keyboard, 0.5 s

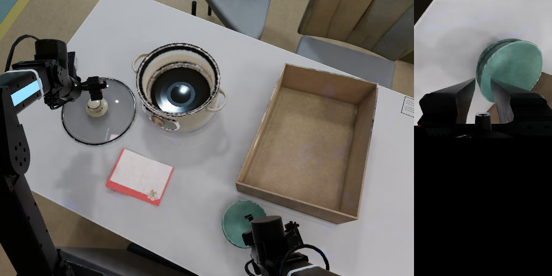R 119 832 20, -7 97 23, -33 -24 91, 25. L -342 766 405, -5 94 33, -99 0 -15, 64. Camera 919, 0 94 34, 100 0 0

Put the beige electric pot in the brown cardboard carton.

R> a7 r52 w27 i2 q2 l3 L> d28 r23 w19 i3 e6 l1 x1
